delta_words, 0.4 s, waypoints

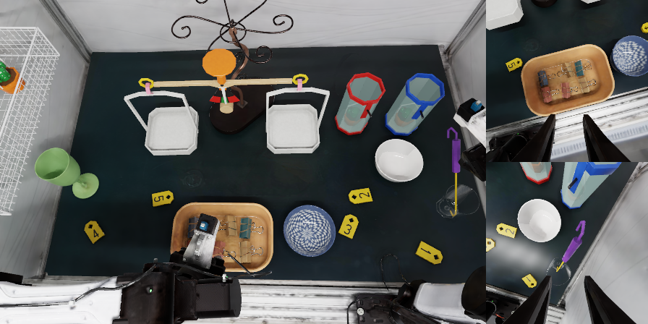R 446 679 286, -1 94 33, 86 -16 48, 44. L -118 708 86, 14 87 48, 96 0 -29, 36. Camera 876, -6 92 39, 100 7 0

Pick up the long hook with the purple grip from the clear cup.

R right 4 up 1 away 16 tipaway 6 cw 11 tipleft 11 open 1 L right 0 open 1
